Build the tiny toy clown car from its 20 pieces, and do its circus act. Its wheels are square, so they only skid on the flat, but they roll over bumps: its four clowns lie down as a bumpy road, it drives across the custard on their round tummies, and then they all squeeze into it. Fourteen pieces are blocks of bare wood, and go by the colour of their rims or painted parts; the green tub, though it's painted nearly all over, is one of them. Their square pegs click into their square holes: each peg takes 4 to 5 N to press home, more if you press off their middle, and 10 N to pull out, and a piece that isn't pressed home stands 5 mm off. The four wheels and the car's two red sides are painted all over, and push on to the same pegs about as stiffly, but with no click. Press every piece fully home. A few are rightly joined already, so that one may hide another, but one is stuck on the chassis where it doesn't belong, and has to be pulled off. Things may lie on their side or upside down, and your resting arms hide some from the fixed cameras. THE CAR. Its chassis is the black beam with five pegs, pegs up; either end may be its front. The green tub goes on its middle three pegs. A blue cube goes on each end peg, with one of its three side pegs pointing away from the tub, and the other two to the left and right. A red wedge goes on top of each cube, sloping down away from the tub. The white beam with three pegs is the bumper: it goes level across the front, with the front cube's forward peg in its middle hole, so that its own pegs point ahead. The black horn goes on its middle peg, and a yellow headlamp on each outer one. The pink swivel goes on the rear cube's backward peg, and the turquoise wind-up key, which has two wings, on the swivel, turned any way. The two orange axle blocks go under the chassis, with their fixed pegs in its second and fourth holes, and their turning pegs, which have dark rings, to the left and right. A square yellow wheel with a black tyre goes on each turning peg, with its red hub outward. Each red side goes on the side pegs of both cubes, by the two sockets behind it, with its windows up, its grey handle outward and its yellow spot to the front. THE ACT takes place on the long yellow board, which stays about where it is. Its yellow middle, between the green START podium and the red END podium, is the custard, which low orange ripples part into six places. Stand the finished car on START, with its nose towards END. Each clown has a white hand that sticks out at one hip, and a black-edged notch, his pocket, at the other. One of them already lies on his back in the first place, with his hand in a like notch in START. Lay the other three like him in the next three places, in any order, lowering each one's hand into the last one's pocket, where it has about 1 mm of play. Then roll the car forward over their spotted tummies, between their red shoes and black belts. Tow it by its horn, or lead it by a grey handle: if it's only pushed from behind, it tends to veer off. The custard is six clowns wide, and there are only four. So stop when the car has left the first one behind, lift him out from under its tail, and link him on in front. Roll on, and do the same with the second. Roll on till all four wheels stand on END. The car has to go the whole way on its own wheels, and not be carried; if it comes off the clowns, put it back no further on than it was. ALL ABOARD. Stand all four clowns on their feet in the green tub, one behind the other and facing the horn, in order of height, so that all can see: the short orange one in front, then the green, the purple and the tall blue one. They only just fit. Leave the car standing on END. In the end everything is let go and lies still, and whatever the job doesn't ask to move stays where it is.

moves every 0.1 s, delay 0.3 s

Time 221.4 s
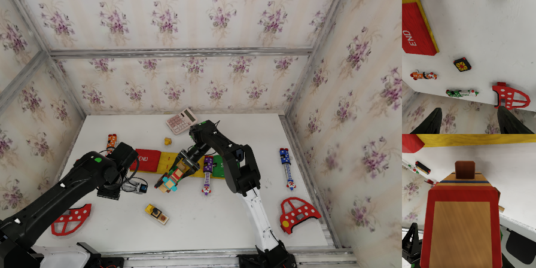C550 R475691358430549448572548449052 L424679340476593529482525405066

L493528514492491489500
L494529517493490487500
L492534521491486485500
L491532522492485486500
L499521519496490488500
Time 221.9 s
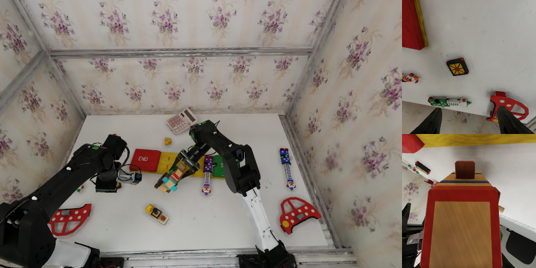C550 R475691358431549448572548449052 L417689346481597516502517401066

L502515517498491489500
L503512514498492489500
L501514513497492490500
L501514510497493491500
L503512507497495493500
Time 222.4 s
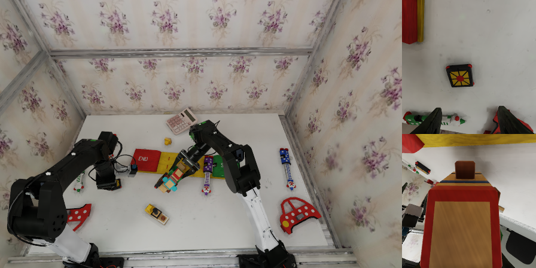C550 R475691358431549448572548449052 L412700354492600505523507403066

L504509506498496493500
L504507506498497494500
L504507504498498495500
L505509503498499496500
L506510501498500496500
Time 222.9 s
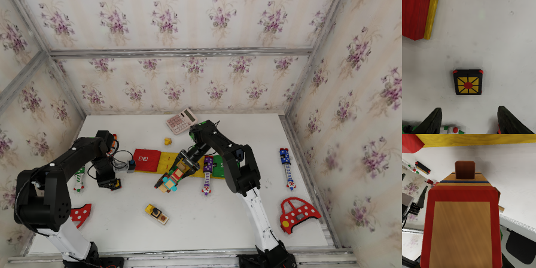C550 R475691358431549448572548449052 L410704357497600502531503405066

L506509500499500496500
L505507499498500496500
L505506497498500497500
L505506495497500497500
L505506495497501497500
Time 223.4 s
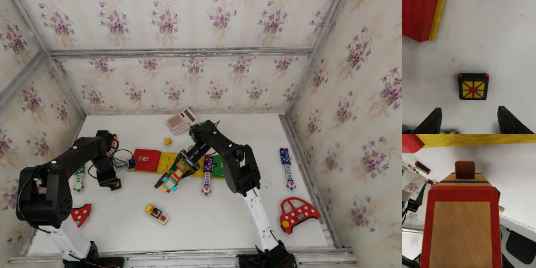C550 R475691358431549448572548449052 L410705359498600503532503405066

L505506495497501497500
L505506495497501497500
L505506494497501497500
L505506494496501497500
L505506494496501497500
L505506494496501497500
L505506494496501497500
L505506494497501497500
L505505494497501497500
L503503495498501498500
L503503495
